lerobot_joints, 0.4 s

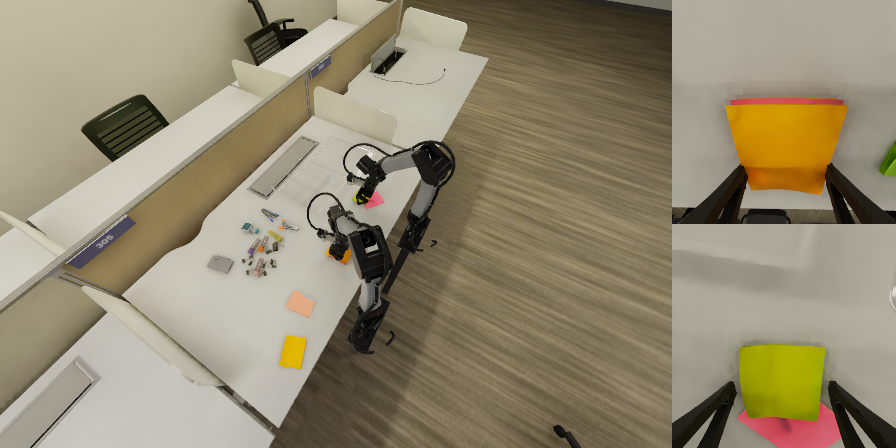R joints -13 91 46 -29 -6 -18, 301 -281 20, 28 5 -96, 10 -99 -2, 93. L joints -39 102 62 -50 0 -41, 231 41 27, -1 1 -100, 4 -100 -1, 73. Camera -5 473 1016, 28 -46 -84, -85 -52 0
{"right_j1.pos": -13.4, "right_j2.pos": 91.4, "right_j3.pos": 45.9, "right_j4.pos": -29.1, "right_j5.pos": -6.4, "right_j6.pos": -18.0, "right_grip.pos": 99, "left_j1.pos": -39.3, "left_j2.pos": 101.9, "left_j3.pos": 61.9, "left_j4.pos": -50.5, "left_j5.pos": 0.1, "left_j6.pos": -41.1, "left_grip.pos": 78}

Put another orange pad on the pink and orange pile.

{"right_j1.pos": -13.8, "right_j2.pos": 91.2, "right_j3.pos": 45.8, "right_j4.pos": -28.9, "right_j5.pos": -6.9, "right_j6.pos": -18.6, "right_grip.pos": 66, "left_j1.pos": -39.3, "left_j2.pos": 102.0, "left_j3.pos": 61.9, "left_j4.pos": -50.5, "left_j5.pos": 0.1, "left_j6.pos": -41.1, "left_grip.pos": 100}
